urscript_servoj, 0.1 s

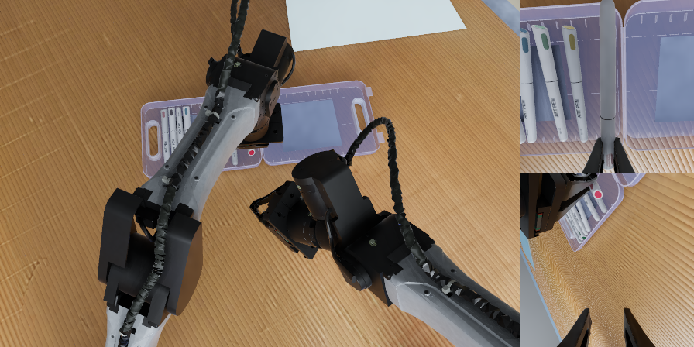R joints 30 80 48 -15 -14 73, 302 -7 117, 44 54 -72, -43 -57 -70, 32. L joints -28 139 126 -67 -5 -27, 459 0 53, 20 -1 -98, -2 -100 0, 12. Camera 76 22 798, 39 -4 -92, -10 -99 0
servoj([0.5278, 1.3946, 0.8338, -0.2696, -0.2526, 1.2789]) # right
rq_move(168) # right
servoj([-0.4908, 2.4233, 2.1947, -1.1656, -0.0874, -0.4655]) # left
rq_move(223) # left

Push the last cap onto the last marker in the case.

servoj([0.5276, 1.3946, 0.8338, -0.2717, -0.2523, 1.2789]) # right
rq_move(167) # right
servoj([-0.4928, 2.4296, 2.1436, -1.1052, -0.1125, -0.5254]) # left
rq_move(255) # left
